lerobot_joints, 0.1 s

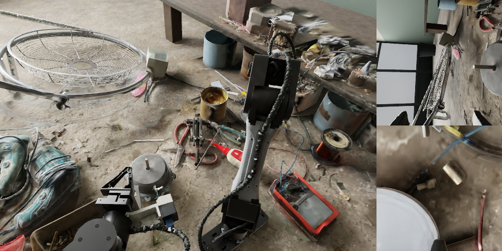R joints -50 119 85 -53 14 56, 227 -561 44, -14 -21 -97, -95 29 8, 1. L joints -75 52 20 23 -35 78, 172 -42 225, 76 -63 -14, -18 0 -98, 63. Camera -117 3 702, 55 -38 -74, -57 -82 0
{"right_j1.pos": -49.9, "right_j2.pos": 118.5, "right_j3.pos": 85.5, "right_j4.pos": -53.1, "right_j5.pos": 13.9, "right_j6.pos": 55.9, "right_grip.pos": 1, "left_j1.pos": -75.0, "left_j2.pos": 52.2, "left_j3.pos": 19.9, "left_j4.pos": 22.8, "left_j5.pos": -34.9, "left_j6.pos": 78.0, "left_grip.pos": 67}

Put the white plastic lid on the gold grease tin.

{"right_j1.pos": -49.0, "right_j2.pos": 109.7, "right_j3.pos": 87.0, "right_j4.pos": -61.5, "right_j5.pos": 13.8, "right_j6.pos": 52.8, "right_grip.pos": 0, "left_j1.pos": -74.7, "left_j2.pos": 49.8, "left_j3.pos": 24.1, "left_j4.pos": 12.1, "left_j5.pos": -33.9, "left_j6.pos": 62.6, "left_grip.pos": 67}
